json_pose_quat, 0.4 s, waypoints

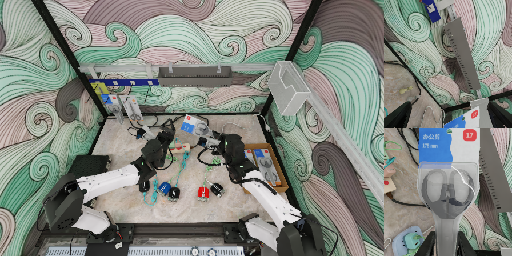R 365 -161 260, 88 37 -29, 42 -35 84, 29. L 383 56 298, 99 -10 0, -4 -40 92, 95. Camera -108 -69 883, 64 1 -77, 0 -100 -1
{"right": {"position": [0.365, -0.161, 0.260], "rotation": [0.197, 0.599, 0.534, 0.563], "gripper": 0.029}, "left": {"position": [0.383, 0.056, 0.298], "rotation": [0.418, 0.612, 0.357, 0.569], "gripper": 0.095}}

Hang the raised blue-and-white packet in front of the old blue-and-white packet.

{"right": {"position": [0.397, -0.102, 0.278], "rotation": [0.260, 0.483, 0.524, 0.651], "gripper": 0.023}, "left": {"position": [0.404, 0.052, 0.304], "rotation": [0.427, 0.577, 0.400, 0.571], "gripper": 0.096}}
